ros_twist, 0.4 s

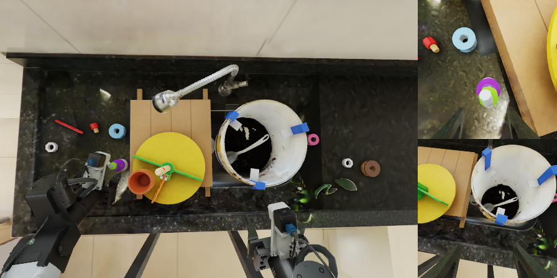R 317 -163 238, 60 11 -80, 16 -99 -1, 69. L 407 243 85, 48 -14 -87, -30 -96 -1, 55. Camera 459 -10 692, 8 -7 -99, -1 -100 6

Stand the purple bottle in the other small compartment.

right_twist: {linear: {x: -0.014, y: -0.107, z: 0.030}, angular: {x: -0.02, y: -0.01, z: -0.13}}
right_gripper: {position: 0.068}
left_twist: {linear: {x: -0.002, y: 0.002, z: 0.002}, angular: {x: 0.00, y: 0.00, z: 0.00}}
left_gripper: {position: 0.055}
